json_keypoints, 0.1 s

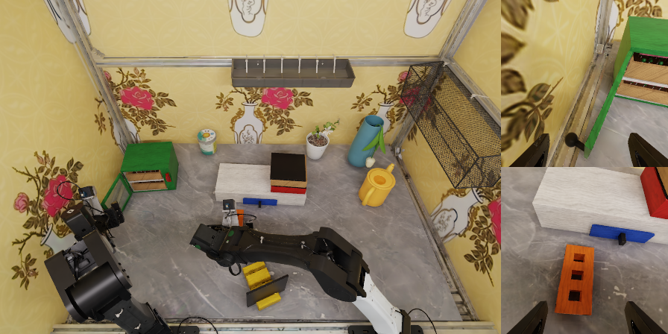R 306 109 84, 78 -7 -63, 1 -99 12, 72. L 360 541 115, 85 29 -44, 33 -95 0, 73. Camera -130 61 894, 65 0 -76, 0 -100 0
{"right": {"points": [213.4, 118.0, 159.2, 306.2, 155.0, 78.3, 306.6, 63.3, 89.6]}, "left": {"points": [258.0, 506.2, 167.0, 375.3, 497.4, 114.8, 345.1, 585.1, 114.7]}}

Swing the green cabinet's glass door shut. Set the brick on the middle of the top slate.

{"right": {"points": [205.1, 124.6, 149.1, 295.7, 166.3, 66.9, 289.7, 70.5, 67.7]}, "left": {"points": [257.4, 505.4, 165.8, 374.5, 496.0, 112.9, 344.1, 584.6, 112.8]}}
